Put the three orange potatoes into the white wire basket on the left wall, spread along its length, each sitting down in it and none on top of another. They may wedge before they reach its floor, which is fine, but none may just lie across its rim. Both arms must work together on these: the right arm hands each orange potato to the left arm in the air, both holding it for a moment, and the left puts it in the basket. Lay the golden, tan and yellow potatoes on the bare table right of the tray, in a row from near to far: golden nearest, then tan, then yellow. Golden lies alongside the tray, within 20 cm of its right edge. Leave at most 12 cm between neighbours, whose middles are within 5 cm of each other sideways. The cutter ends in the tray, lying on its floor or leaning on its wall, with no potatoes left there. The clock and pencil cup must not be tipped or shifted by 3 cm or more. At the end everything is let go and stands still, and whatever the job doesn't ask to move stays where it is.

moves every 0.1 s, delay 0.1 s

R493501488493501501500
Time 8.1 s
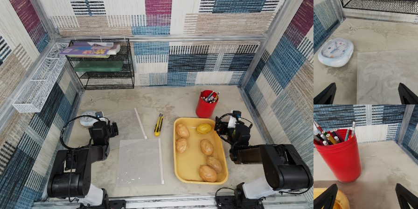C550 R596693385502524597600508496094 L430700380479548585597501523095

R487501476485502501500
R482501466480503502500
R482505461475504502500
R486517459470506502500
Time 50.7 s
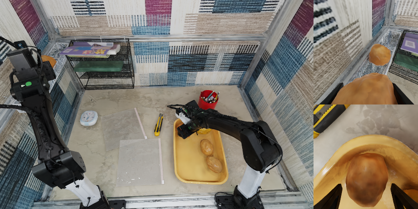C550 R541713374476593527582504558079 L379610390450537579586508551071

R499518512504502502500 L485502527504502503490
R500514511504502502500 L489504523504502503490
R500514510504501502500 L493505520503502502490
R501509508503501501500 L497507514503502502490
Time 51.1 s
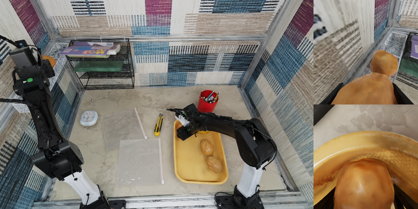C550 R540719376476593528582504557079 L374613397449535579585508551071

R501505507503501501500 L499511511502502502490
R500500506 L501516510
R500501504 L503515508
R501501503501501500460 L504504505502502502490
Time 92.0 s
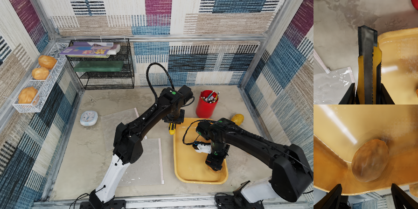C550 R574701325523596485555499584080 L523685374509597521598495481035

R501489495
R501490495
R501494495
R502496496
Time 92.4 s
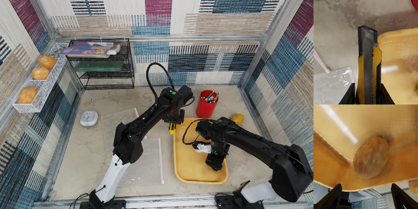C550 R574699324524596484554500584080 L523685374509597521598495481035

R501497499
hold
hold
hold
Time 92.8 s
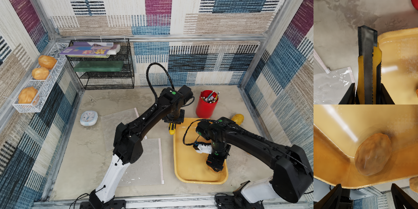C550 R575698324525596484555500584080 L523685374509597521598495481035

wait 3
R500511505
R500521509501501501500
R499532510
R499540507
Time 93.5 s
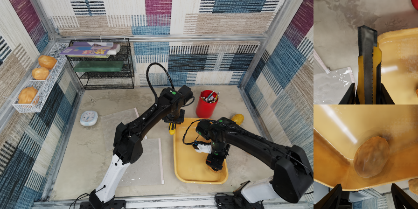C550 R574701325523596485555499583080 L523685374509597521598495481035

R497542505
R496541505
R495536505
R496533504
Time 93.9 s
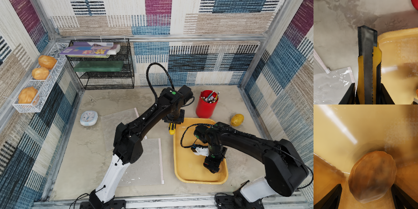C550 R574711326524596484555500583080 L523685374509597521598495481035

R496529504
R497527502
R499521501
R500515499
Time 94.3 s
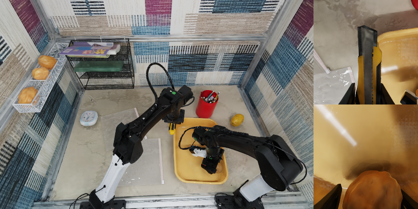C550 R573717327523596485555499583080 L523685374509597521598495481035

R501510498
R501509497
R502509496498500499460
R503509495498500499460
